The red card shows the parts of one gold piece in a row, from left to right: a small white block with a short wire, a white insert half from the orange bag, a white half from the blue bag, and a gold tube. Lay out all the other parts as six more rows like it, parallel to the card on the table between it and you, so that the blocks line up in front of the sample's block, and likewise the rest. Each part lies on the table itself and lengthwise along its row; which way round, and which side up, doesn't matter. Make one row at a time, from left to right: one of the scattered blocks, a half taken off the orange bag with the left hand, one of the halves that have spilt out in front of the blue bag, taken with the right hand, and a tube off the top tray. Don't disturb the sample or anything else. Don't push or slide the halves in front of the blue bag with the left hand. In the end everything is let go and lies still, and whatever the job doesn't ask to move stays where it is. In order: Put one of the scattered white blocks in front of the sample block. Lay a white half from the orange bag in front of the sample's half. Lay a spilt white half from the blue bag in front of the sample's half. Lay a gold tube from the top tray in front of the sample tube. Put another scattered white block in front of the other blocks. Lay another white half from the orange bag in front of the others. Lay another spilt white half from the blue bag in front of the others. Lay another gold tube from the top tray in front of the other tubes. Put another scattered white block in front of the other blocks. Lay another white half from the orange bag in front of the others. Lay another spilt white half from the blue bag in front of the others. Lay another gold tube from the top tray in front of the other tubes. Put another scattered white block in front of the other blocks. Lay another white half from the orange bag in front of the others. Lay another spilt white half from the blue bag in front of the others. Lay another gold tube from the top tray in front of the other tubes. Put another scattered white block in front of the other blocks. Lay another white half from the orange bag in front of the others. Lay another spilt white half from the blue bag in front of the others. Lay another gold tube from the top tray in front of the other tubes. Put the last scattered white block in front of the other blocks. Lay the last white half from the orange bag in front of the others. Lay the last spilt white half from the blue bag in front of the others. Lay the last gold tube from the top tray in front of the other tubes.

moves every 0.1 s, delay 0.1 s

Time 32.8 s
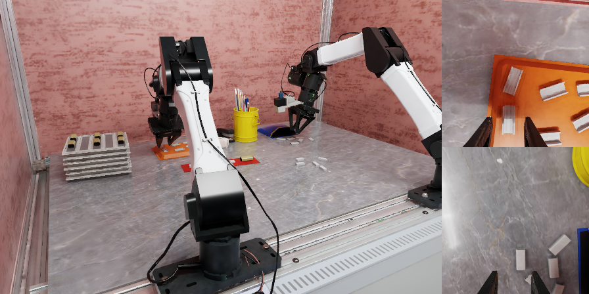C519 R567576523471595494468496595035 L454582496476587543587499550035

R516496503498499497500 L499507500
R515497501498499497500 L499507501
R514497502498499497500 L499507501
R514496503498499497500 L499509500
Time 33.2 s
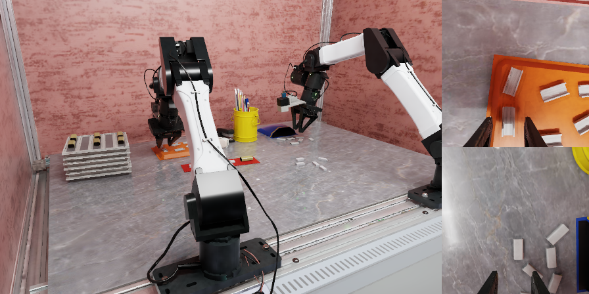C519 R570576524472596494468496595035 L454583496476587544587499550035

R514496503498499498500 L499509500
R512496500498499498500 L499508500
R510496498497500498500 L499506501
R508496497497500498500 L499504500
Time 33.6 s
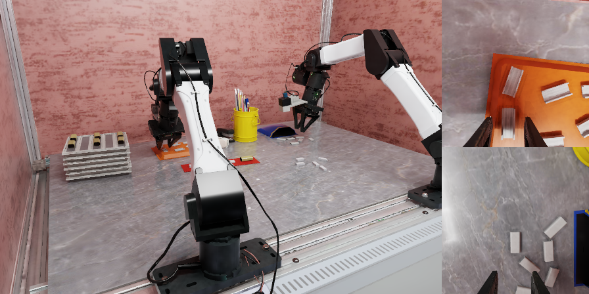C519 R571576526473596495467496594035 L454584496476587543587499550035

R507496497497500499500 L499504500
R507496496497500499500 L500504500
R507496497 L500503500
R506497497
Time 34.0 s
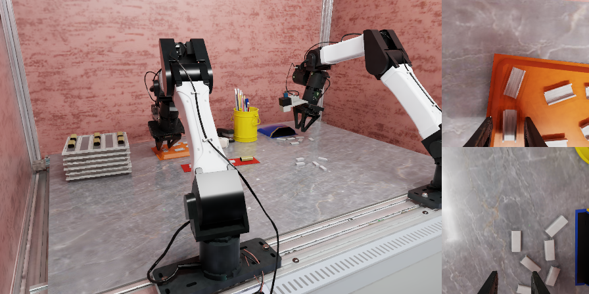C519 R572576526474596494467497594035 L454585496475587543587500550035

R504498498
R502499498
hold
hold
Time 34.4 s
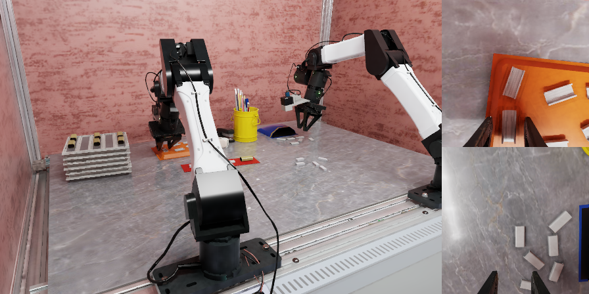C519 R574575525475596492467499594035 L454585496474586543587501550035

hold
hold
hold
L500501500500500499473
L500502500500499499473
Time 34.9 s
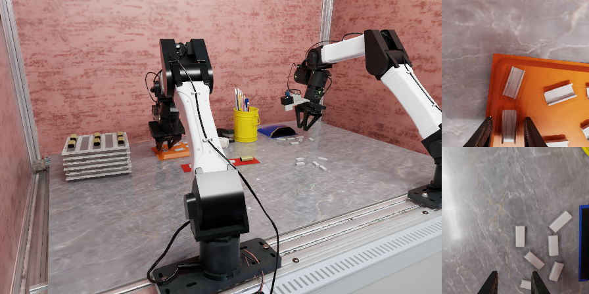C519 R574575525475596492467499594035 L454585496474586543587501550028

L500502500500500499486
L500503500
R492506499500499500500 L501502500
R486511498 L501501500
R480516497500498500500 L501493499499500499504
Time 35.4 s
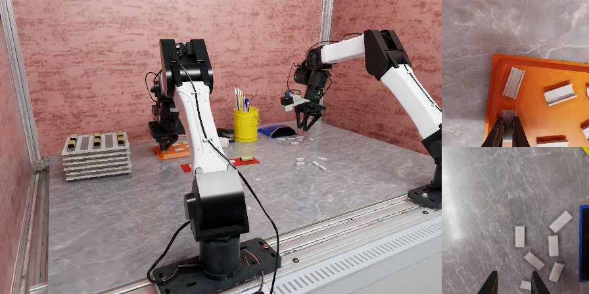C519 R574576525475596492467500594035 L454585496474586543587501550013

R476518495 L501485499
R477516496 L501476499
R482514499 L500470500
R489512500 L500471501
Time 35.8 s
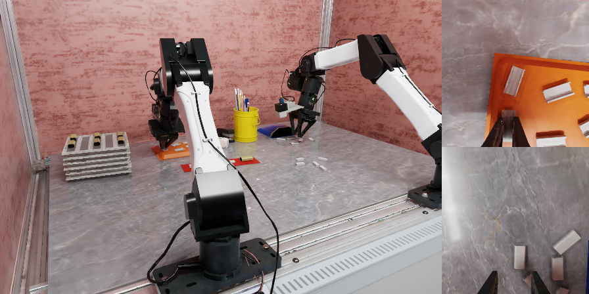C519 R568581524475596490464500593035 L454583496474587542587501550013

R494514500 L501473499
R496514498 L501476498
R496515497 L501477498
R497513496 L501479499
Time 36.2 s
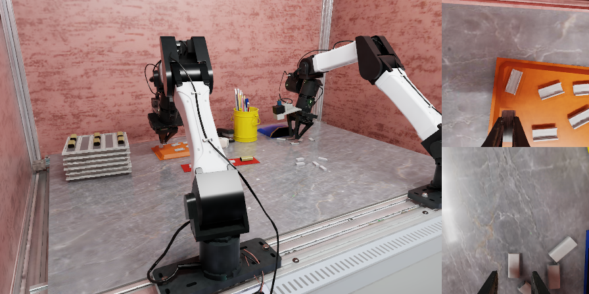C519 R567583525474596492465498594035 L454579496475587542587502550013

R499512497 L500480500
R501511498 L500481501
R502511500 L500479502
R503512500 L500480502
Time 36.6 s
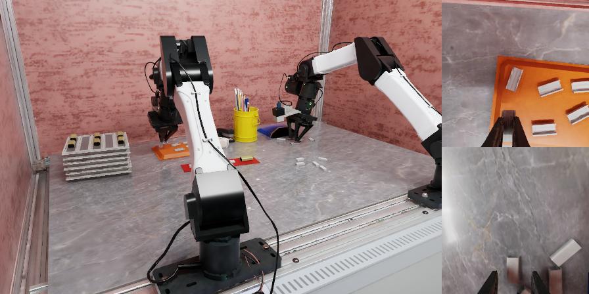C519 R567585525474596492465498594035 L454577496475588541587502550013

R502510499 L500483501
R502507499 L500485501
R502506498 L500484501
R502506498 L500484501
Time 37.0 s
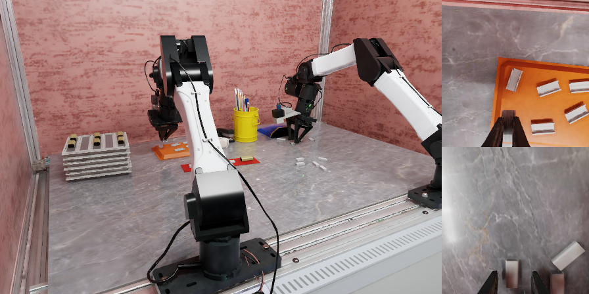C519 R567586525474596492465499594035 L454576496475588541587502550013

R502506498 L500485502
R502506498 L500488501
R502504498 L500490501
R501502499 L500492501
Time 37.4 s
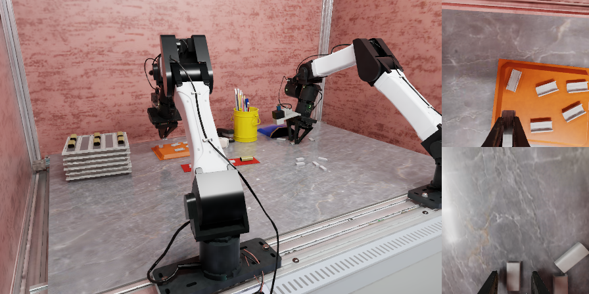C519 R567587525475596491465499594035 L454575496475588541587502550013

L500492501
L500492501
L500492501
L500493501
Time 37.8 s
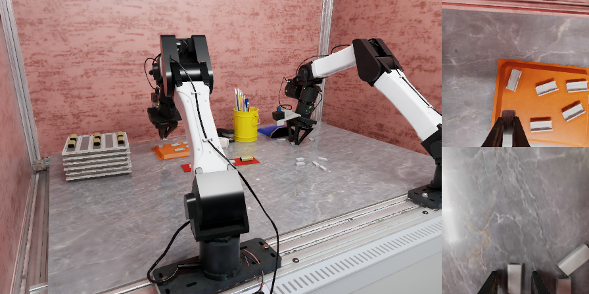C519 R567588525475596491465500594035 L454574496475588541587501550013

L500494501
L499497501
hold
L499501500
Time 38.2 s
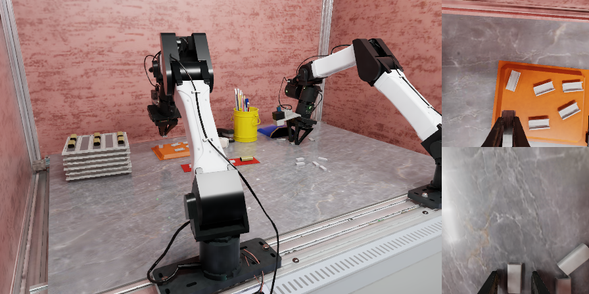C519 R567588525475596491465499594035 L454572496475587542587501550013

hold
R500499500501501500473 L506490495500506500500
R500500501501501500473 L513478491501512500500
R500500502501501500485 L518481485500519501500
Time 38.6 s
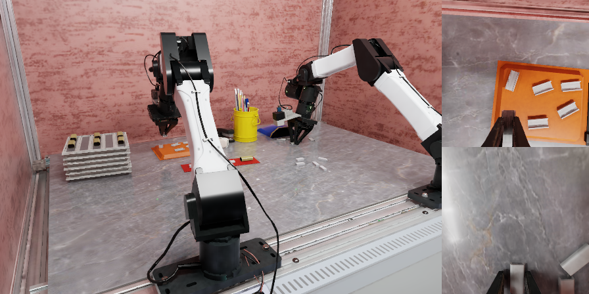C519 R567588524475596490465501594013 L456570495477587544588500547013

R499500504 L521490482500523501500
R499499504 L522510482499526501500
R499498504 L524526484498528501500
R499490504502500500504 L523532486499528501500
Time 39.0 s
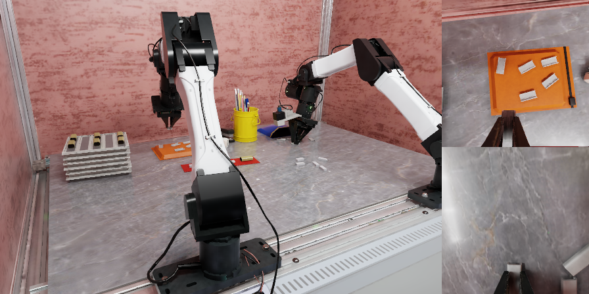C519 R567588524475596490465501594013 L461566489485587547596501529013

R499482503 L523528487500529501500
R499472504 L522519488502529501500
R499464504 L521512489504529501500
R500464502 L522508488504529501500
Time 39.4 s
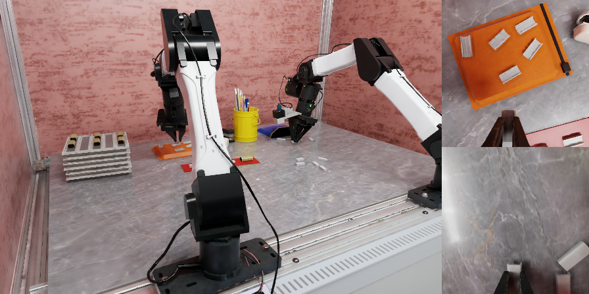C519 R567585524475596490465500594013 L469574483498588547600500503013

R502466500 L523507486503529501500
R503475498 L524508484502529500500
R503479498 L525509482501529500500
R503484499 L527510479500530500500
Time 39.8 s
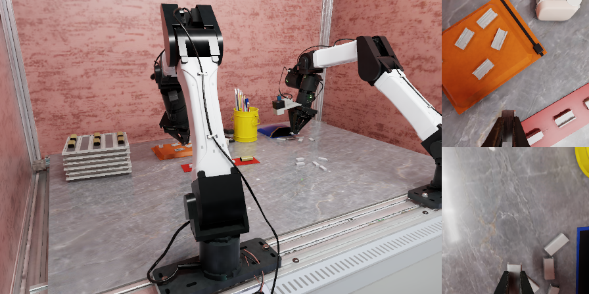C519 R567578525474596491465499594013 L475574480510587548597501477013

R503488499 L529511476499530500500
R502490500 L532513473498530499500
R501490501 L533514471497530498500
R501490502 L534515469497530498500
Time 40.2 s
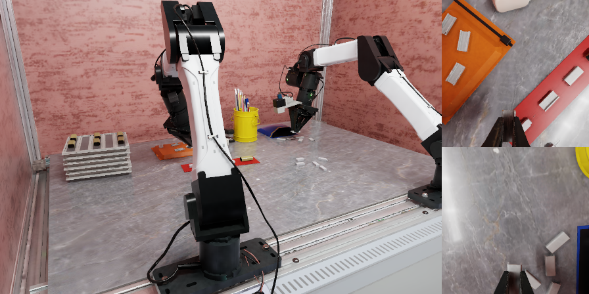C519 R567577524475596490465501594013 L481575475521587545588504452013

R501490502 L536515468497530498500
R501492502 L537515467497531498500
R501494501 L537514467497530498500
R501495501 L536515467497530497500
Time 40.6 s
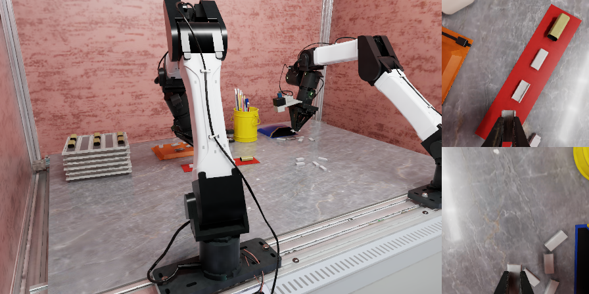C519 R567576525475596491465500594013 L488577468531587538572504431013

R500495501 L535516466496530497500
R499495501 L533518468496529497500
R499495501 L530520469495527497500
R499495501 L524520473495521496500
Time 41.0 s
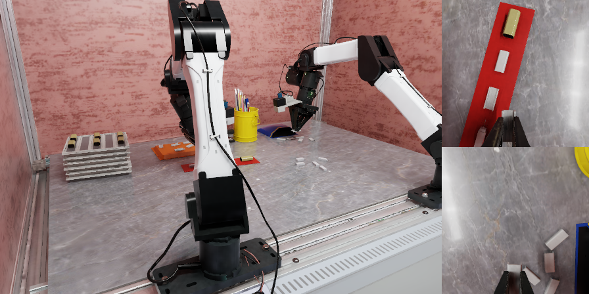C519 R567576525476597491465500594013 L496578463539587530551506414013

R499496501 L518524477494517496500
R499497500 L514528480493513496500
L513530481492511496500
L510531484491508495500
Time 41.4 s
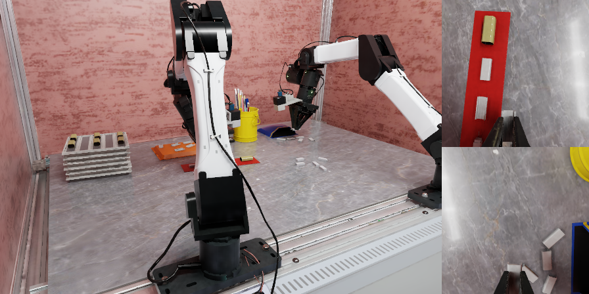C519 R567575525475597492465499594013 L498579461541587526538510408013

L508529486491505495500
L505526489492503495500
L503523492493502495500
L502522495493502495500
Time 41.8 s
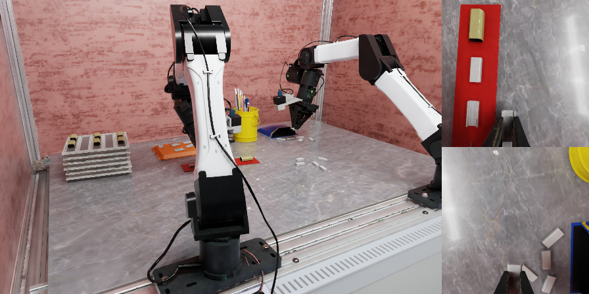C519 R567575525475596492465499594013 L499583460542588523534508406013

L503521495493502495500
L503519493493501495500
L504518489492501495500
L505518488492501494500
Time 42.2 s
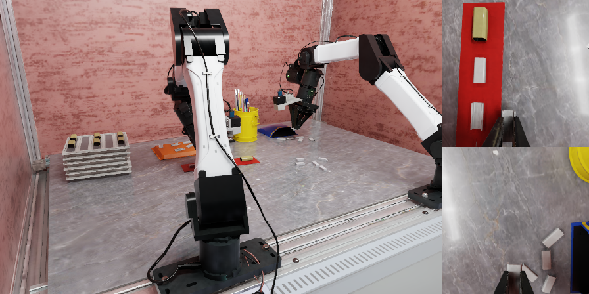C519 R567575525475596492465499594013 L498583462542588523533509406013

L505518488492501494500
L505519488492501495500
L504516489493501496500
L504509492496501497500
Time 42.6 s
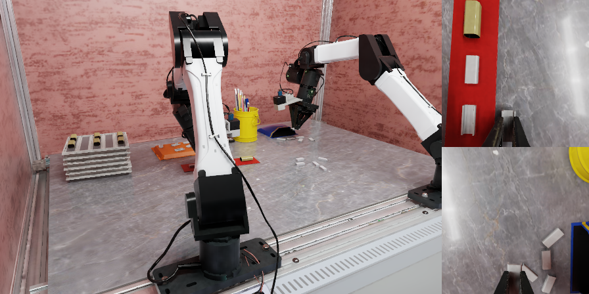C519 R567575525475596492465499594013 L499587461545587519533504406013

L503502496
L501501498
L500501498
L500501498
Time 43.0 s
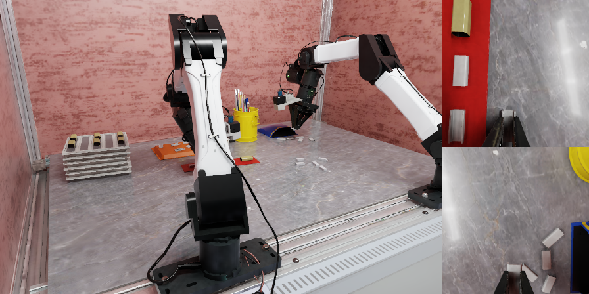C519 R567575525475596492465499594013 L500588460547587517532501405013

L500501498
L500501498
L500501498
L500502498
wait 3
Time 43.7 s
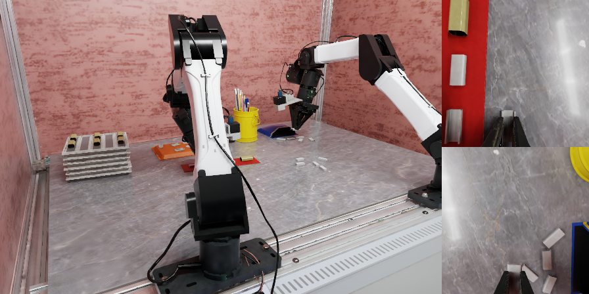C519 R567575525475597492465499594013 L500588459547587516532501405013

hold
R494492494 L500499500500499500521
R488484487 L500498500500499500521
R480484479 L500486500500499500514
R473486470 L500474502
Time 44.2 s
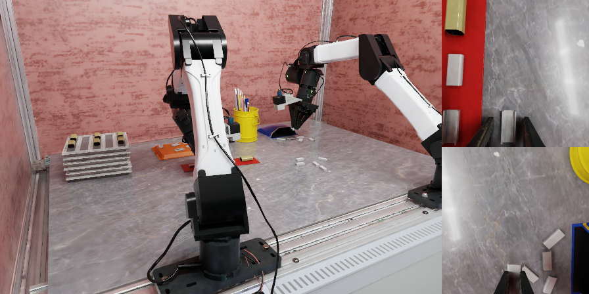C519 R566574524475596492466499594013 L500588458547587516532500405032

R470495466 L492464502501493501500
R469503469 L484455505502487502500
R470508474501503501500 L472453507503480504500
R470508477502504501500 L465457507502475505500
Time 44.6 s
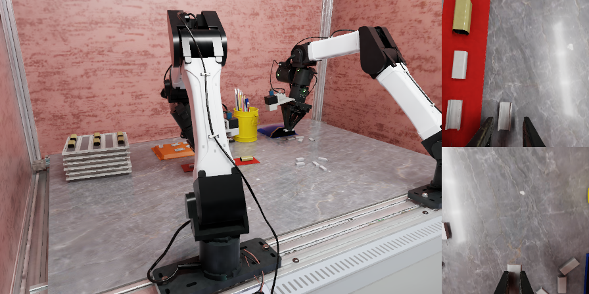C519 R557573511476597489463502593013 L498583457547587517538497407032

R469505477503504502500 L460464507501473505500
R467501477504504502500 L459469505500472505500
R467497477504503502500 L458472505500472505500
R467495477503503502500 L457472506500472505500
